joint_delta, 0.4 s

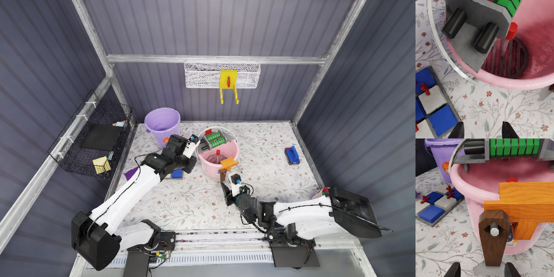R joints 75 74 22 30 46 18, 203 -26 158, 87 43 -26, 44 -90 -3, 39. L joints -31 68 61 -41 2 4, 285 130 226, 55 -37 -75, -58 -82 -3, 34. Camera -141 71 878, 64 -2 -76, -2 -100 1

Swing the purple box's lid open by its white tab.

R511477497448527520499 L475404366552307338501
